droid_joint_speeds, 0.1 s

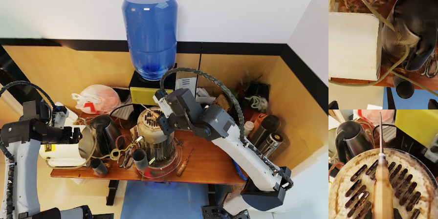R joints 48 87 114 -67 5 10, 266 -37 392, 59 51 -63, 61 -79 -8, 21. L joints 12 76 97 -83 5 12, 275 351 301, 48 0 -88, -2 -100 -2, 93. Camera -124 -32 879, 67 -3 -74, -7 -100 -1

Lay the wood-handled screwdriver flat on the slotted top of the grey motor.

[0.01, 0.00, 0.00, 0.00, -0.01, 0.01, 1.00, 0.00, 0.00, 0.00, 0.00, 0.00, 0.00, 0.00]
